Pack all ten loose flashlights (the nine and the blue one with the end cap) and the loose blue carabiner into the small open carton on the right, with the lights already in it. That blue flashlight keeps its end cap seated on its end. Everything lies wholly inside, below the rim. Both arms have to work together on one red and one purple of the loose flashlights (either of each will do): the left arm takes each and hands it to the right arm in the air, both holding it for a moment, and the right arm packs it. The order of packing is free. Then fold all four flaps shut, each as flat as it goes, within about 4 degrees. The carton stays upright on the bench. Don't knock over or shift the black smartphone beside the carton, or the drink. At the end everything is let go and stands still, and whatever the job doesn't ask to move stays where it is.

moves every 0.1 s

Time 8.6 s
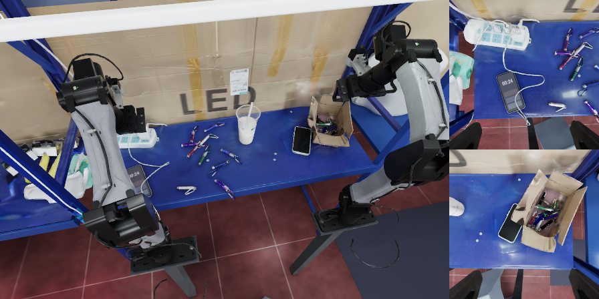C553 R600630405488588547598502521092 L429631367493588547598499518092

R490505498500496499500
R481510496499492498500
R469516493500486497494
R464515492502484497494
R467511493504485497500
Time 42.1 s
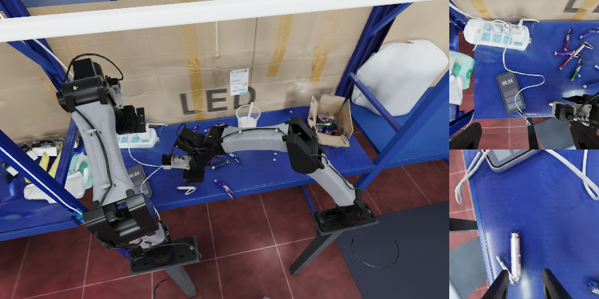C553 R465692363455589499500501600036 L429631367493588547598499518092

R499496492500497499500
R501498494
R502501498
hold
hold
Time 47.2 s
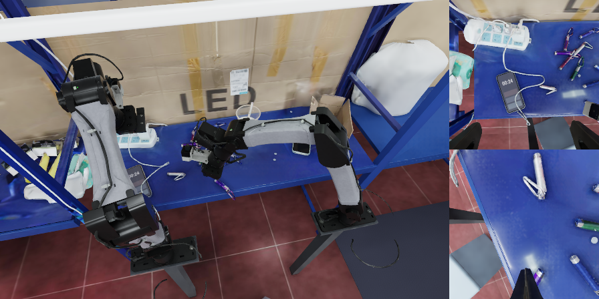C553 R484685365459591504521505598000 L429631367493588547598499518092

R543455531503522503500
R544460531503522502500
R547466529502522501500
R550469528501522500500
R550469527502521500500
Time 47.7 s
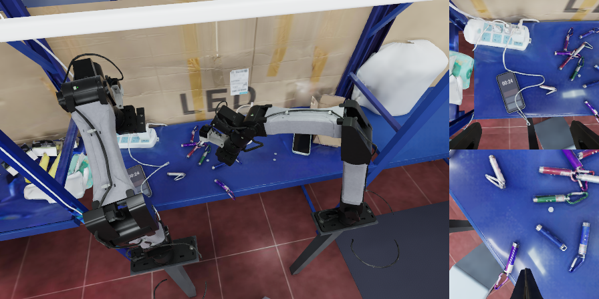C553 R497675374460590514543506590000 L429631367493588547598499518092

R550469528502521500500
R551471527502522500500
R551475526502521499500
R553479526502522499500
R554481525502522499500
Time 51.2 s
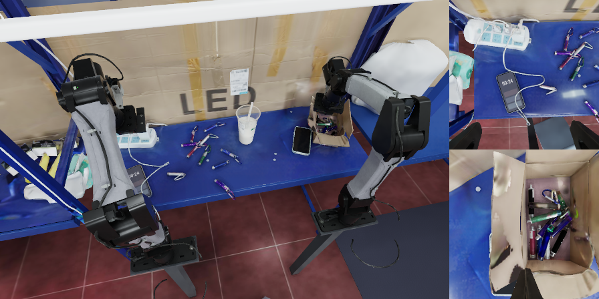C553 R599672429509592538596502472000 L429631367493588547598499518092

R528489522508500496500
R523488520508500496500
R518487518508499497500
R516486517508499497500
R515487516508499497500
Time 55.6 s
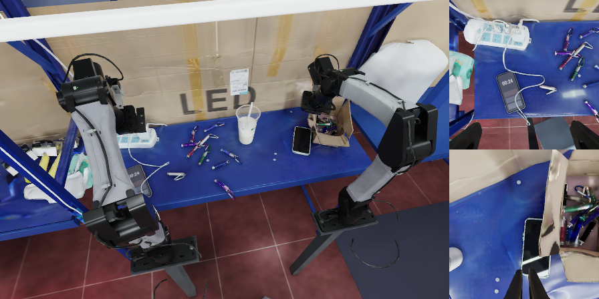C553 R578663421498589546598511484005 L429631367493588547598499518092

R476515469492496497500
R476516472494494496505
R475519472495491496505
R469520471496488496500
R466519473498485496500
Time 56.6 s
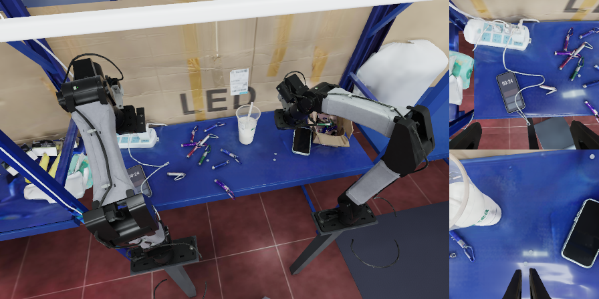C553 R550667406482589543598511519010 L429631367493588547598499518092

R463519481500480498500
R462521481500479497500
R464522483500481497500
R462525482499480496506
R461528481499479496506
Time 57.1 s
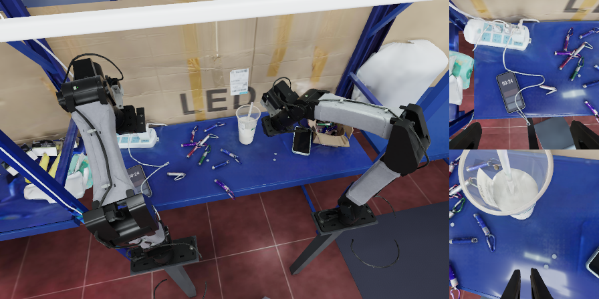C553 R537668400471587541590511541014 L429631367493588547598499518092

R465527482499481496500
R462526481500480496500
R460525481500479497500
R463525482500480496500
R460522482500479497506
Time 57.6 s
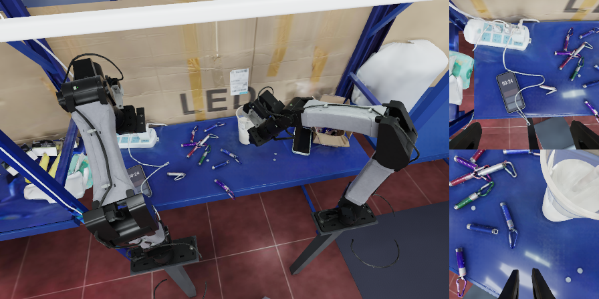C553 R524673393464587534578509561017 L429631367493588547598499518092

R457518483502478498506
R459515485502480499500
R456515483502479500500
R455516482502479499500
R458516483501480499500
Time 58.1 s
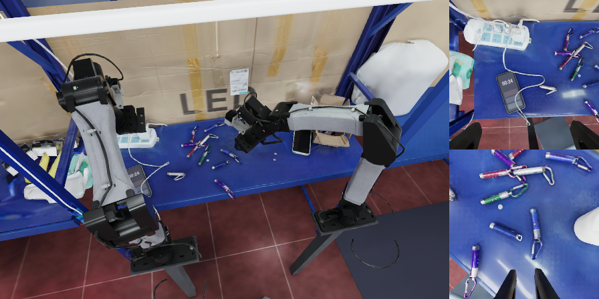C553 R510676388456586528562507578021 L429631367493588547598499518092

R456517481501479499506
R456518480501478499506
R458518480502480499500
R457520478502479499500
R456521477501478499500
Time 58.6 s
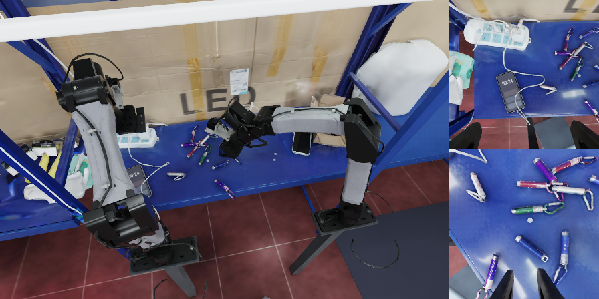C553 R496678383450584519543505590026 L429631367493588547598499518092

R457520479501479499500
R456521477501478499506
R456522475501478498506
R457523474501479498500
R458527475501480497500
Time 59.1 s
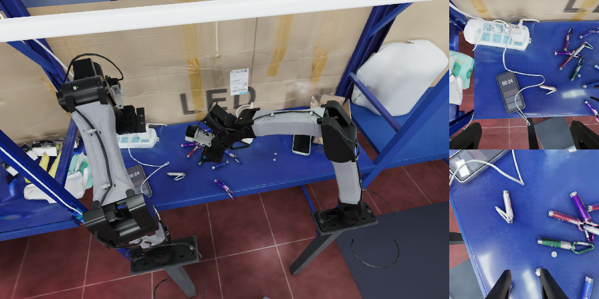C553 R479679378443582510521502598032 L429631367493588547598499518092

R459531477500481495500
R458533479499482494500
R474533481498487493500
R482537484497491491500
R485538488497494491500
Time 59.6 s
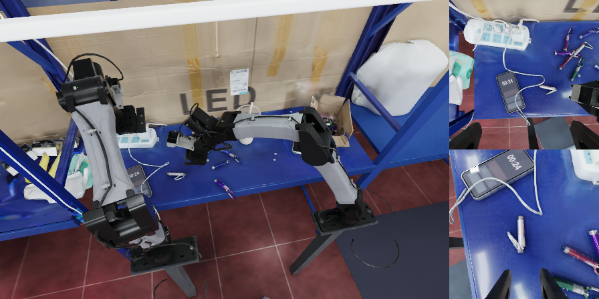C553 R463680376440580505507499600032 L429631367493588547598499518092

R480537492497495492500
R485539490496496491500
R490540488496496490500
R494538486496496490500
R496536485496496491500
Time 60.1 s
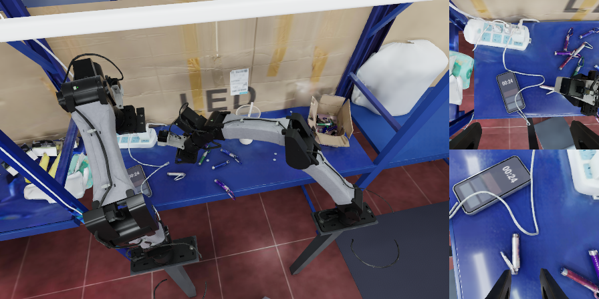C553 R456682379440580505506498600032 L429631367493588547598499518092

R497537485496496491500
R497537486496496491500
R496537486496497491500
R497538486496497491500
R499538485496497491500
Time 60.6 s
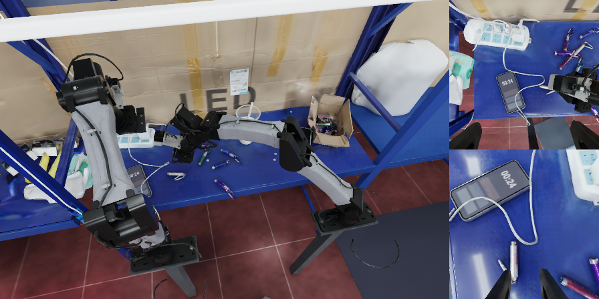C553 R452683380440580505506498600032 L429631367493588547598499518092

R502537484496497490500
R503536484496497491500
R504535484496497491500
R504535484496497491500
R504535484496497491500
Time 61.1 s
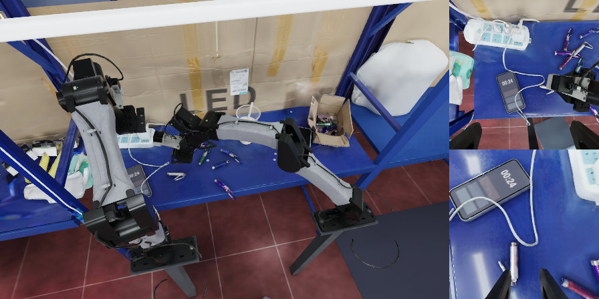C553 R452684379440580504505499600032 L429631367493588547598499518092

R504535485496497491500
R504532486496497492500
R504522490497498494500
R502507496
R500496501
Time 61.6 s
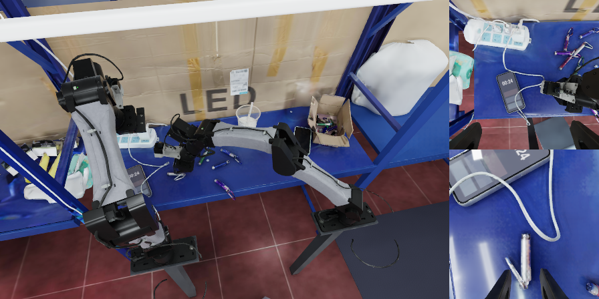C553 R453694375448585499503502600032 L429631367493588547598499518092

R498493502
R499494502
R499495502
R499495502
R499495502
R499495502
R499495502
R499495502
R499495502
R499496502
R499495501
R499496501
R498496500
R499496501
R498496501
R496504501
R493511500
R493513500
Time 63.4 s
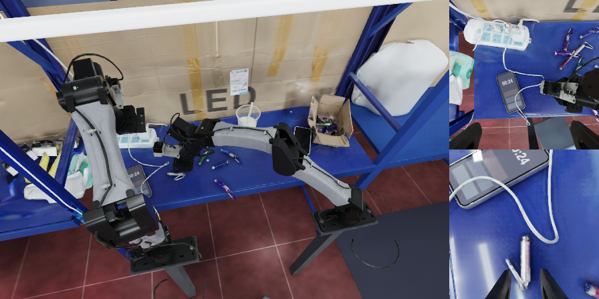C553 R453693375447585500502502600032 L429631367493588547598499518092

R493519501
R493526501
R495531500
R496536500
R497538499
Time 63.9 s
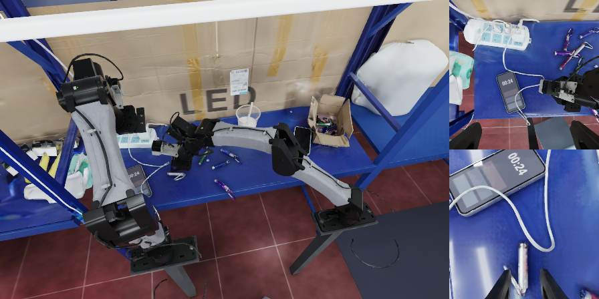C553 R451692376444583501502501600032 L429631367493588547598499518092

R498540498499500497500
R499537498499500497500
R500538498499500496500
R502539497499500496500
R502540497499500495500
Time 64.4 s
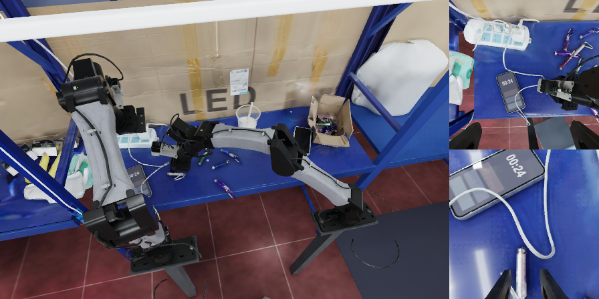C553 R449694376442582501502500600032 L429631367493588547598499518092

R504541497498500495500
R503536497498500495500
R503535497498500495500
R504534496498500495500
R504534497498500495500
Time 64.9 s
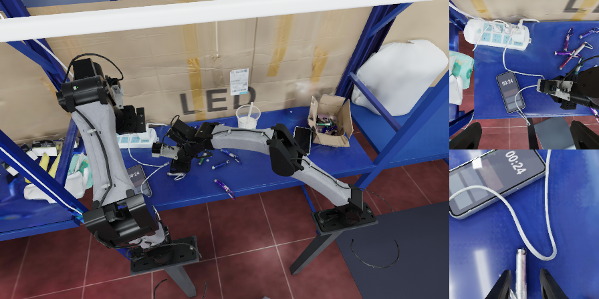C553 R449695376442582501502500600032 L429631367493588547598499518092

R504534497498500495500
R504532496498500494500
R504524497499500495500
R502511497
R501501498
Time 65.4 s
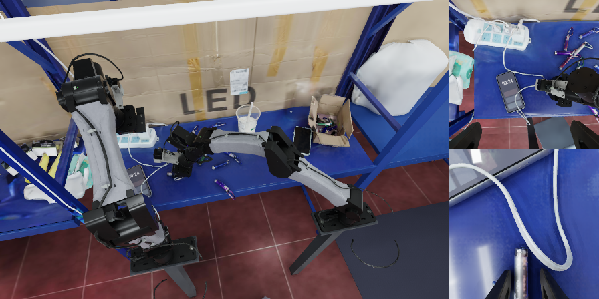C553 R450703376445584500502502600032 L429631367493588547598499518092

R502501498
R502501498
R501501498
R502501498
R502501499
R502501501
R503501502
R503501502
R503501502
R503501502
R503501502
R502501502
R502501501
R502501501
R502501501
R502501501
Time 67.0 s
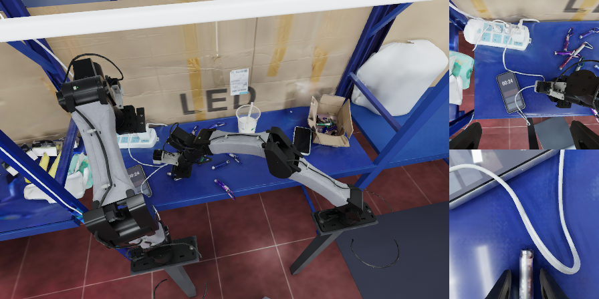C553 R449703375445584500502502600032 L429631367493588547598499518092

R502501501499501499468
R502501501499501499468
R502501501500501500487
R501501500500500500488
R501501500500500500488
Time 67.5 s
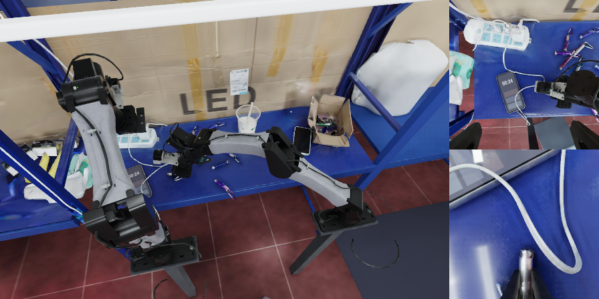C553 R450703375445584499501502600013 L429631367493588547598499518092

R501501500500500499488
R506490499
R511479497
R524461497500503500490
R533441497500505500490
R536434503500509503490
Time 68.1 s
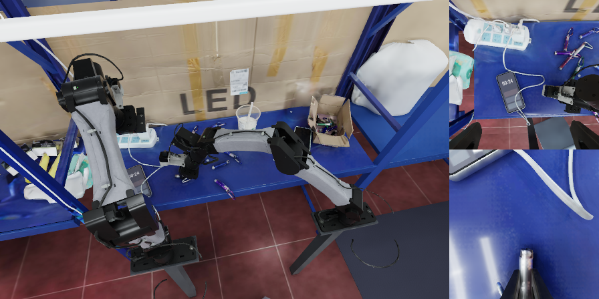C553 R459701372453588498503504600013 L429631367493588547598499518092

R529430512501514507490
R528433519501517509490
R526438524501520510490
R527443525501521510490
R525446523502520511490
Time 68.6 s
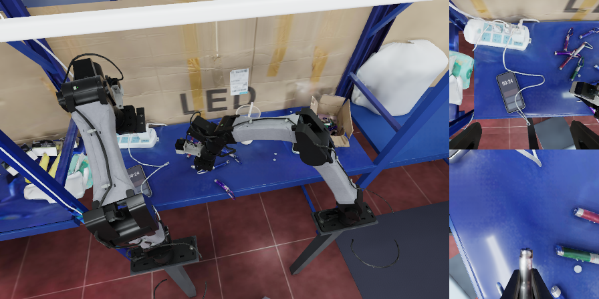C553 R476690375457590505522505598013 L429631367493588547598499518092

R524444523502521512490
R523443524503521513490
R521442525503521513490
R523444525504521513490
R525446524503521512490
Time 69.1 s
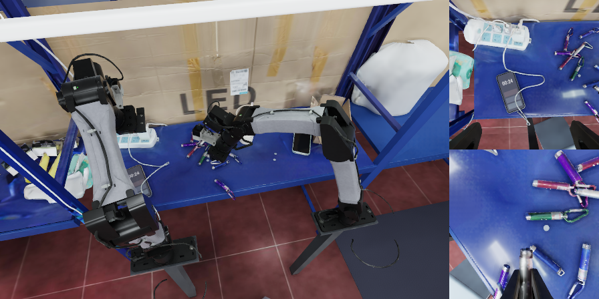C553 R490681381458590514543506590013 L429631367493588547598499518092

R528449522503521510490
R530451522502521509490
R535455521502522508490
R537460519501521507490
R539464519501521506490
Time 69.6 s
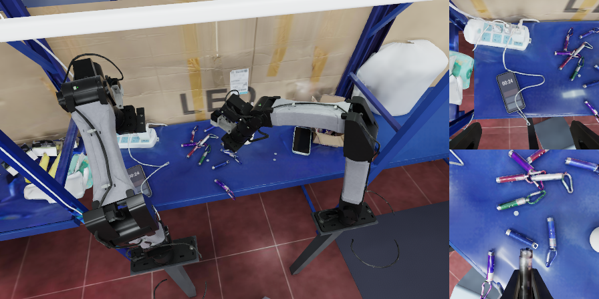C553 R503673387461589523563507578013 L429631367493588547598499518092

R540466519502521506490
R538469518502520506490
R540471518502521506490
R540472519502522507490
R537475518502520506490
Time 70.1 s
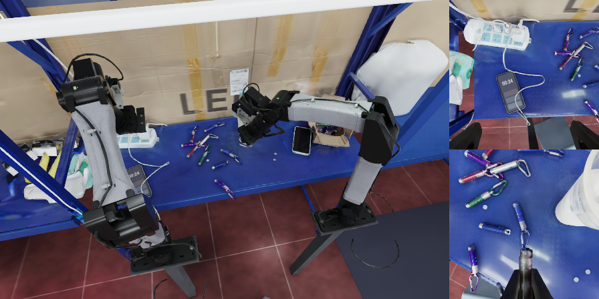C553 R519670393469590530579507561013 L429631367493588547598499518092

R538476518503521506490
R539477518503521506490
R537478516503520506490
R539477517503521506490
R540478517503521505490
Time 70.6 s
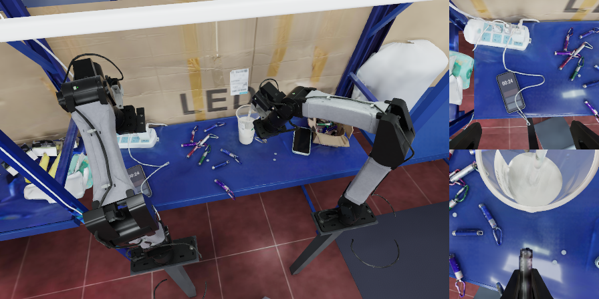C553 R534670398477591534591508540013 L429631367493588547598499518092

R537480516503519505490
R539480516503520504490
R540481516504521504490
R537481514504519504490
R539481515504520504490
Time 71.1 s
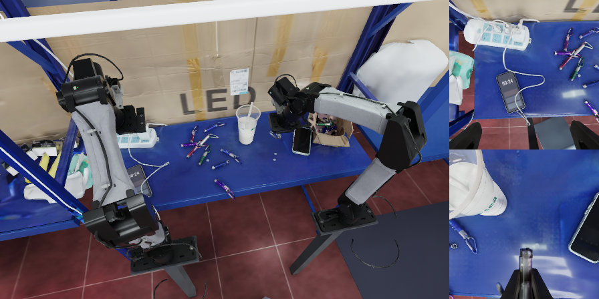C553 R549670403486592537598508518013 L429631367493588547598499518092

R541481515504520504490
R538481514504519504490
R540482514504519503490
R541482514504520503490
R540483514504519502490
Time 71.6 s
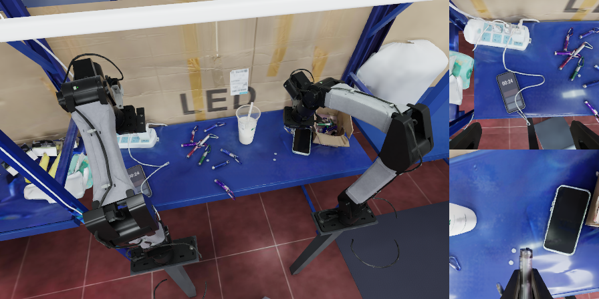C553 R564669409495593537600508495013 L429631367493588547598499518092

R541484515505517502490
R541484517506515502490
R543484519507515501490
R531483515507510501490
R529484518509507501490
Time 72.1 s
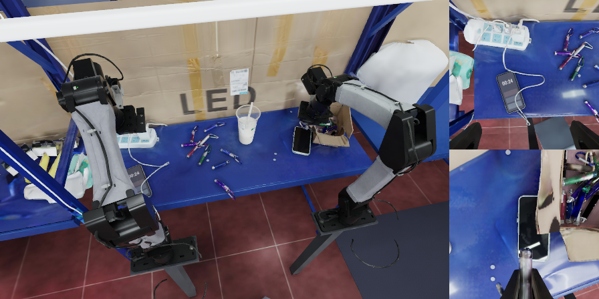C553 R580670414503593536597507475013 L429631367493588547598499518092

R530485522510504500490
R537486529511504500490
R525484527512502500490
R522485531513499500490
R523488534513498500490
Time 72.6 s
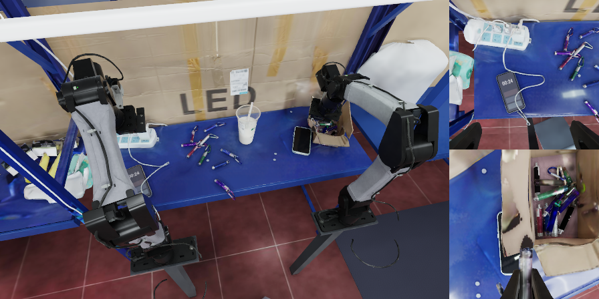C553 R592670419507592538595505469013 L429631367493588547598499518092

R531490539514498499490
R524491535513498500490
R518491533513496500490
R514488533513495500490
R516488533513496500490
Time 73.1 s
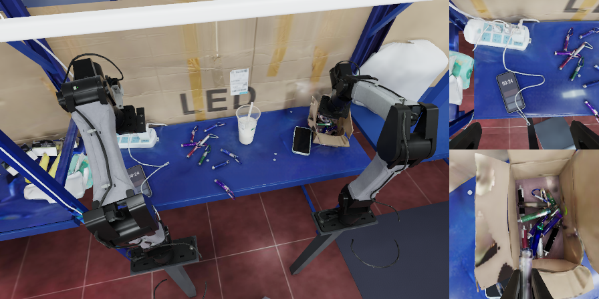C553 R603672426510590542595505468013 L429631367493588547598499518092

R515488531512497500490
R511486529512497500490
R508484526512497501490
R507483525512497501490
R506483525512498501490
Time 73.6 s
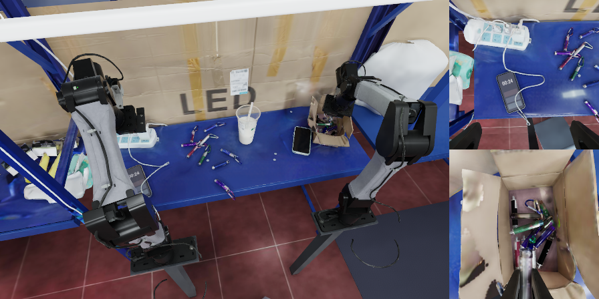C553 R608674429510589545595505469013 L429631367493588547598499518092

R506484524511498500490
R506484524511498500490
R507483524511498500490
R506481523511498500490
R503480522511498501490
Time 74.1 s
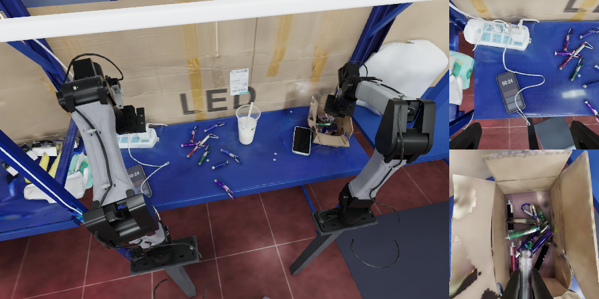C553 R610675431511589545595504469013 L429631367493588547598499518092

R501479521511498501490
R501478521512498501490
R501478521512498501490
R501479521511498501490
R500480518510499500490
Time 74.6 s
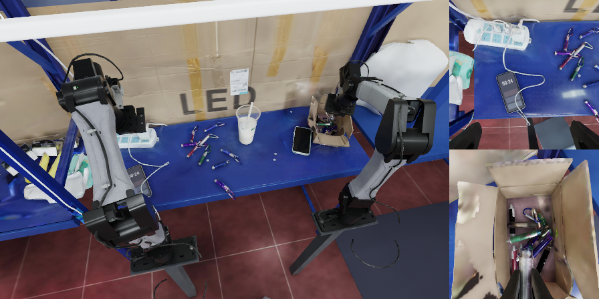C553 R610674433510587548595506470013 L429631367493588547598499518092

R500482515508499500490
R500487510506499500490
R500492505504500500490
R500496501
R500497499
